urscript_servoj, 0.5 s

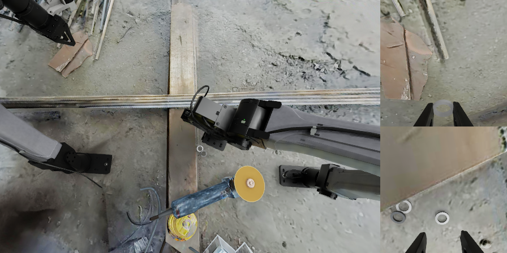R joints 69 104 73 -47 0 -1, 131 -55 56, 6 16 -98, 94 -35 0, 40. L joints 7 117 106 -74 2 32, 411 448 115, 8 -2 -100, -42 -91 -2, 24. Camera 61 0 564, 17 3 -99, 6 -100 -3
servoj([1.1993, 1.8228, 1.2658, -0.8259, 0.0085, -0.0183]) # right
rq_move(143) # right
servoj([0.1293, 2.0453, 1.8544, -1.2869, 0.0373, 0.5593]) # left
rq_move(189) # left

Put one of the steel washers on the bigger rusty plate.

servoj([1.1932, 1.8431, 1.2467, -0.7942, -0.0091, -0.0264]) # right
rq_move(145) # right
servoj([0.2319, 2.3682, 2.3241, -1.4218, 0.0315, 0.6614]) # left
rq_move(217) # left
